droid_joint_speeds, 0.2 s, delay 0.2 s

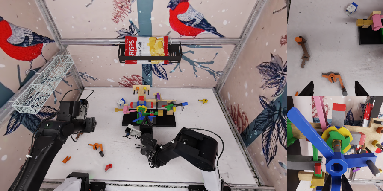R joints 63 114 45 71 63 -96, 326 4 151, 100 0 1, -1 7 100, 14. L joints -3 54 59 -58 -2 -3, 249 293 216, 60 -1 -80, 0 -100 1, 59. Camera -120 -6 802, 70 4 -72, 3 -100 -2

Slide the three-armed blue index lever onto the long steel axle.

[-0.02, 0.00, 0.01, -0.02, -0.02, 0.00, 1.00, 0.00, 0.00, 0.00, 0.00, 0.00, 0.00, 0.35]
